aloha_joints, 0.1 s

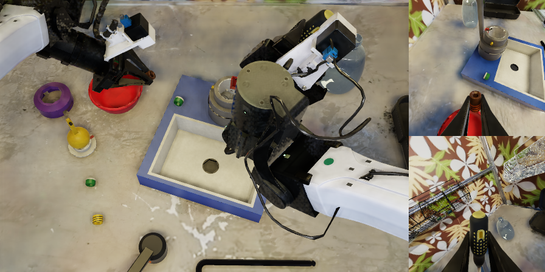R joints 45 93 56 40 76 24, 384 -142 286, 87 -50 1, -44 -78 -45, 27. L joints -8 129 105 -51 51 69, 455 108 99, 4 -79 -62, -100 -7 3, 17. Camera 4 0 696, 48 0 -88, 0 -100 0
[-0.148, 2.248, 1.825, -0.884, 0.882, 1.205, 0.18, 0.786, 1.624, 0.984, 0.700, 1.322, 0.411, 0.29]

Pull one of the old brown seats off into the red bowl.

[-0.109, 2.207, 1.864, -0.996, 0.785, 1.251, 0.00, 0.786, 1.624, 0.984, 0.700, 1.322, 0.411, 0.00]
